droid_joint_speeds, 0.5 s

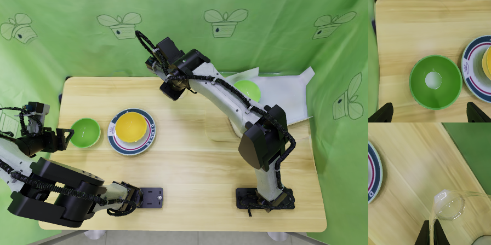R joints 41 122 113 -61 -2 -14, 367 96 146, 23 24 -94, 82 -57 5, 5. L joints 67 91 71 -65 36 70, 207 461 157, 57 -17 -81, -12 -98 13, 80. Camera 21 44 830, 31 1 -95, 1 -100 -1

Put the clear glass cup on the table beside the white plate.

[0.48, -0.45, -0.85, 0.40, 0.11, 0.46, 1.00, 0.00, 0.00, 0.01, 0.00, 0.00, 0.00, 0.15]
